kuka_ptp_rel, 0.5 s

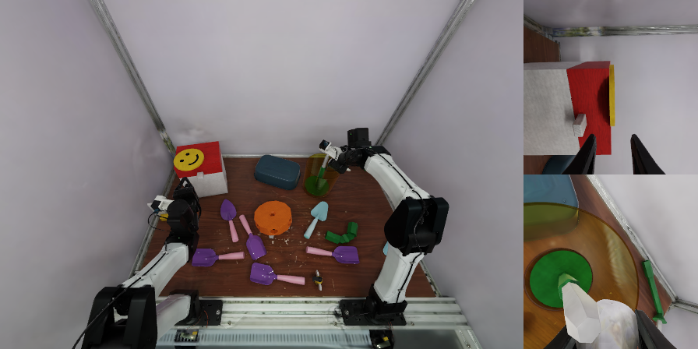R joints 4 115 106 -41 -4 -50, 537 -259 188, 61 11 -78, 66 -61 43, 44. L joints 0 69 25 44 -17 -89, 381 352 236, 96 29 0, 0 -1 100, 36. Camera -49 63 800, 64 1 -77, 0 -100 -1

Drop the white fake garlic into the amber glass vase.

R: PTP_REL {A1 0.07, A2 -0.18, A3 -3.38, A4 3.14, A5 0.19, A6 0.25}
R: GRIP(0.0)
L: GRIP(36.3)
